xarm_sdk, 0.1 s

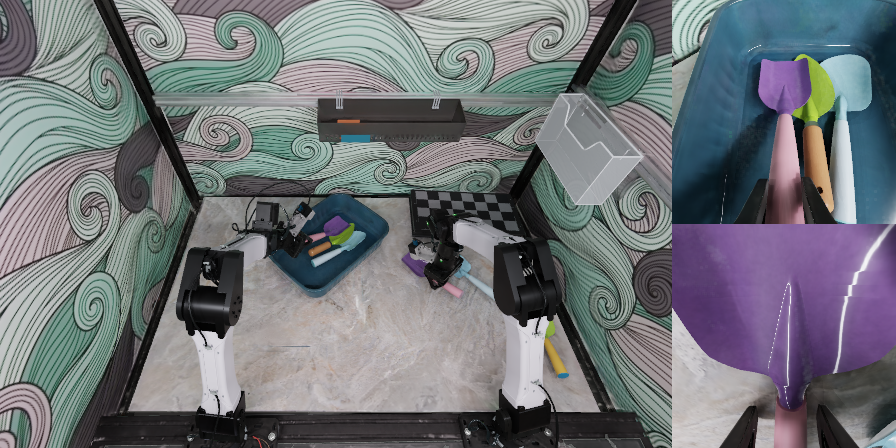R 384 -232 13, -6 -3 -100, 68 -73 -1, 44. L 501 160 75, 52 -55 -65, -72 -69 1, 25. Camera -127 75 884, 65 -1 -76, -1 -100 0
right.set_servo_cartesian([383.8, -232.0, 13.5, -179.2, 3.7, 43.1])
right.set_gripper_position(403)
left.set_servo_cartesian([500.7, 159.9, 74.8, 178.8, -49.1, -45.1])
left.set_gripper_position(225)

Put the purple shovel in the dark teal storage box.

right.set_servo_cartesian([386.2, -231.0, 14.7, -179.4, 3.0, 43.3])
right.set_gripper_position(404)
left.set_servo_cartesian([500.5, 160.6, 66.2, 178.7, -48.7, -44.5])
left.set_gripper_position(0)
